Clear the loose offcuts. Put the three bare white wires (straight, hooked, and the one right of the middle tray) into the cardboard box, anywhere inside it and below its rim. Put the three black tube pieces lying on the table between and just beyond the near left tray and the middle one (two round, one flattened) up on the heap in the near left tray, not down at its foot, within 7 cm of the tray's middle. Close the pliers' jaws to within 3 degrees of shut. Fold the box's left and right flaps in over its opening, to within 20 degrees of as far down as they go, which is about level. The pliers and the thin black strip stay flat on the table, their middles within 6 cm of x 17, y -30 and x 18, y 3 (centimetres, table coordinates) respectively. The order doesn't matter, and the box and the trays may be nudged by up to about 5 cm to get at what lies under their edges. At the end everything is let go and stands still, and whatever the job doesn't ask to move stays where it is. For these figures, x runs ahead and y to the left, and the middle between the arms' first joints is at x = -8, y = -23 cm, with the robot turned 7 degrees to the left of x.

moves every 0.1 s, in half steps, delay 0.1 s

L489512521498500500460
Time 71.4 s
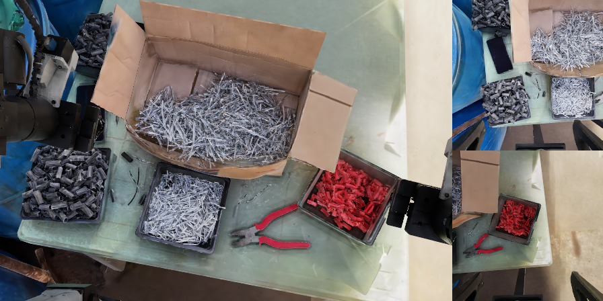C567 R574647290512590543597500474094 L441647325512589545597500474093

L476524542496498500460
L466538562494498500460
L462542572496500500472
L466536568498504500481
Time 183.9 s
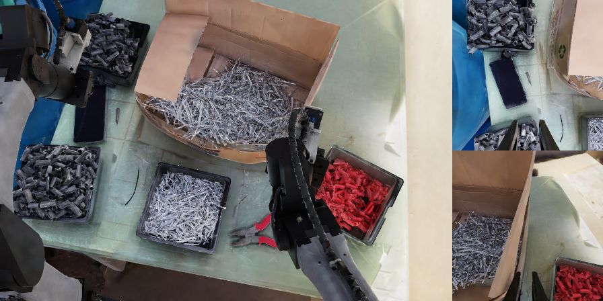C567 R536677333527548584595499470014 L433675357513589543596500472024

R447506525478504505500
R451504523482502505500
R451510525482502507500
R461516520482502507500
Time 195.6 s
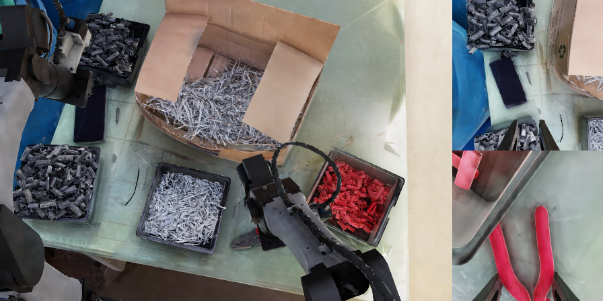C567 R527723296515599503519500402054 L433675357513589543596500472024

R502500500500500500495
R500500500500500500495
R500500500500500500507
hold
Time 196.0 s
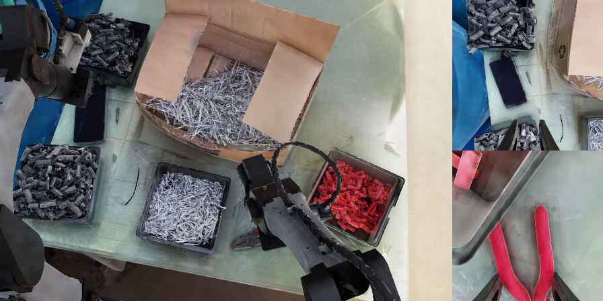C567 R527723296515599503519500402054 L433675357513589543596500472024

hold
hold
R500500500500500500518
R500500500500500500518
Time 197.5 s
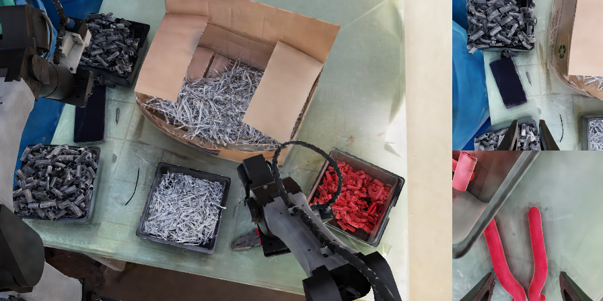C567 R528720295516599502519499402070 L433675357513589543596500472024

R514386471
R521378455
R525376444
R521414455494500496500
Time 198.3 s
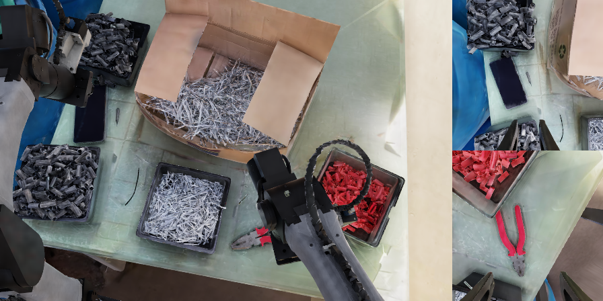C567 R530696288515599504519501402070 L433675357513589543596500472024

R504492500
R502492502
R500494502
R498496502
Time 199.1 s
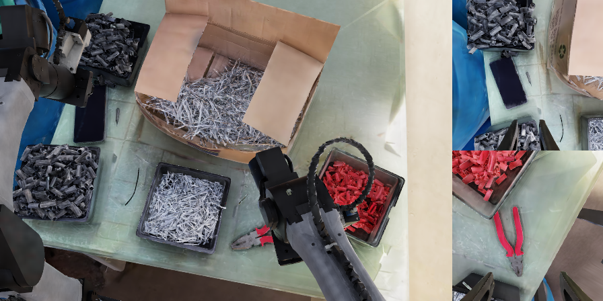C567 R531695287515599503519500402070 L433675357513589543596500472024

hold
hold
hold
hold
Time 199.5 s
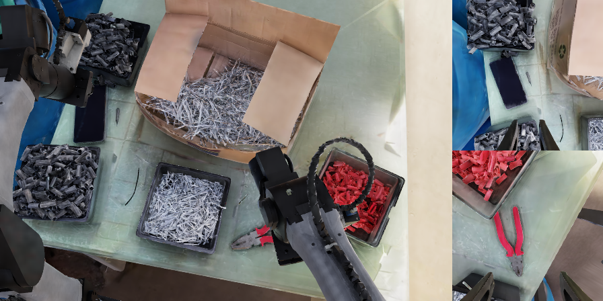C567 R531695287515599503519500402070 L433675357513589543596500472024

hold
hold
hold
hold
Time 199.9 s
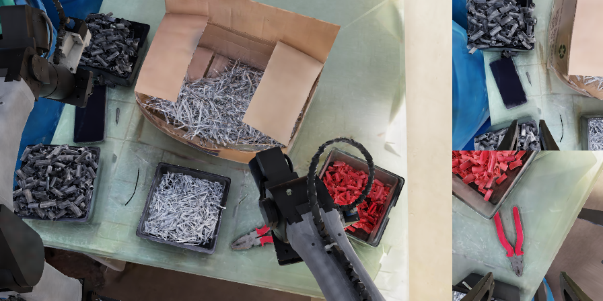C567 R531695287515599503519500402070 L433675357513589543596500472024

done
